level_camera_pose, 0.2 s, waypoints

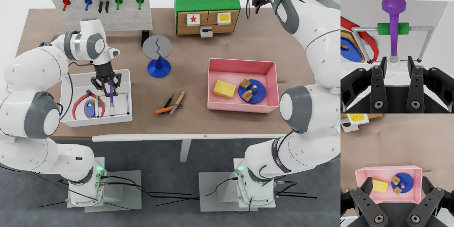R 380 754 740, 2 100 6, 99 -2 -11, 88. L -290 1031 528, 8 87 -48, 99 -1 14, 40. Camera 1110, -1 92 38, 100 1 0
R595689435502600506599498489088 L427758382508587452599499514040

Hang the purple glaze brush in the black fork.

L426763382506588453599500513040
